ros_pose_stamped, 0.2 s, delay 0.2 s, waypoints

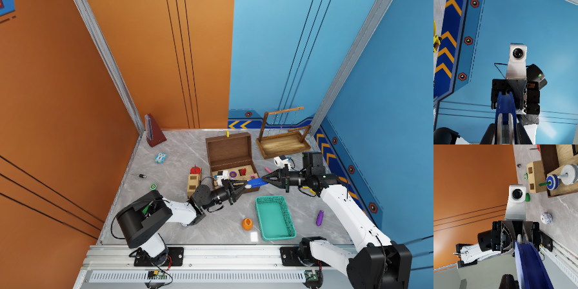R 230 -128 250, 15 96 -25, -15 -23 -96, 0. L 224 -55 214, 35 -92 14, 19 22 96, 19. Camera -127 59 879, 65 1 -76, 0 -100 -1
right_pose: {position: {x: 0.2304, y: -0.1285, z: 0.2505}, orientation: {x: -0.784, y: 0.106, z: -0.010, w: 0.612}}
right_gripper: {position: 0.0000}
left_pose: {position: {x: 0.2240, y: -0.0549, z: 0.2141}, orientation: {x: 0.625, y: 0.202, z: 0.040, w: 0.753}}
left_gripper: {position: 0.0187}

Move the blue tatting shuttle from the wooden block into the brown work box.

right_pose: {position: {x: 0.2319, y: -0.1297, z: 0.2473}, orientation: {x: -0.788, y: 0.116, z: -0.011, w: 0.605}}
right_gripper: {position: 0.0400}
left_pose: {position: {x: 0.2236, y: -0.0501, z: 0.2439}, orientation: {x: 0.590, y: 0.186, z: 0.056, w: 0.784}}
left_gripper: {position: 0.0000}
